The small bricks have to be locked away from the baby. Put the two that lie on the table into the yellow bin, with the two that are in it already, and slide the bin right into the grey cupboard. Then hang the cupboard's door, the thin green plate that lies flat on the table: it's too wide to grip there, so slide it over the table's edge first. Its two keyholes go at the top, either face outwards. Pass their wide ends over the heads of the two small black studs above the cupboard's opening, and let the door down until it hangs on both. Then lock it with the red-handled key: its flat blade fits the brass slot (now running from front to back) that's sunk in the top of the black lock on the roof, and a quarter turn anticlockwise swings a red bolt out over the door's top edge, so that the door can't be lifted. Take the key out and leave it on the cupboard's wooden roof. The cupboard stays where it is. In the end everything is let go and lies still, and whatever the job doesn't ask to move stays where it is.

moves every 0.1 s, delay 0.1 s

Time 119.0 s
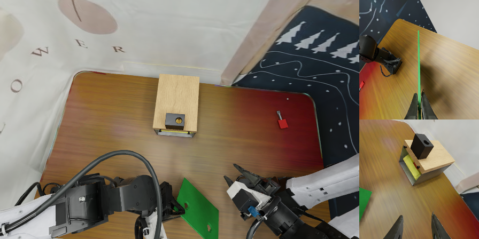C574 R534612251447550568557461573034 L504619228574557464434551445003

L491457528487499490497
L493458531489496489497
L494459533491494489497
L496461536493492489497
L498463538494490488497
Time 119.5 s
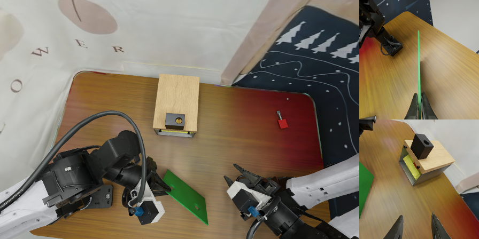C574 R534612251447550568557461573034 L496619240574554461439531427003

L498467540495488489497
L497470541494486491497
L496473542493484493497
L497475544493483494497
L501472531498489493497
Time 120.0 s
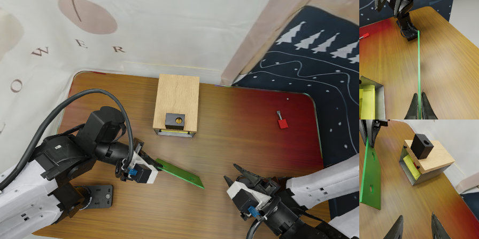C574 R534612251447550568557461573034 L489619257582551472461514409003

L502473531499490494497
L501474533500489495497
L500476536500488495497
L502475528503492495497
L502476527504493496497
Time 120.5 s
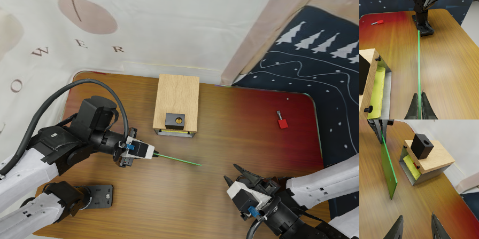C574 R534612251447550568557461573034 L486620265584549479476501403003

L502477528505493496497
L502478528506493496497
L502478527507494496497
L503479527507494497497
L502479527508494497497
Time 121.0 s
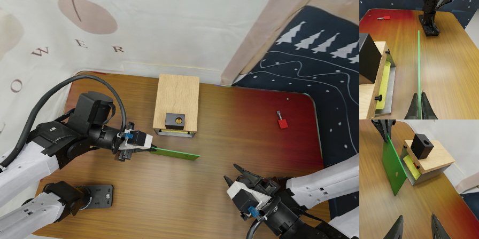C574 R534612251447550568557461573034 L485620269585549482482494402003

L502479527508494498497
L501480527508493498497
L502480525509495498497
L503480522510496498497
L504480521511497498497
